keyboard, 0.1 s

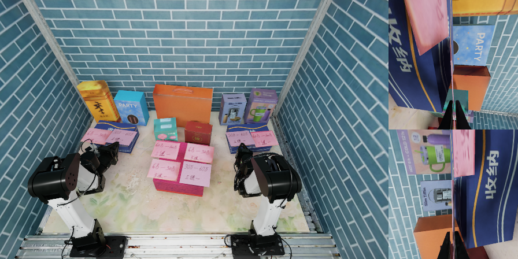R 246 766 534, 13 14 98, -2 99 -14, 5. L -376 766 540, 22 15 96, 2 -99 15, 5. Camera 874, 1 77 64, 100 -1 0

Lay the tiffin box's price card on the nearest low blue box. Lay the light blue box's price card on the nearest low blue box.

R> f2 z30 L> f2 z30
